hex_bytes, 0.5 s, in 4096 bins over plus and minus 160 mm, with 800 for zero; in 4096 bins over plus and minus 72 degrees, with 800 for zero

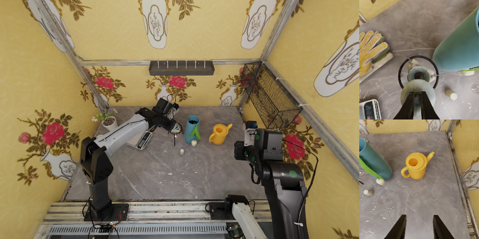R 262 507 274, 5 71 70, 100 0 -7, 34. L -51 611 474, 34 82 46, 80 1 -60, 8. Camera 800, -1 77 64, 100 1 0

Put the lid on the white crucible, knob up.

8008008008008008009E68AE80B8FB7F6815816FFF
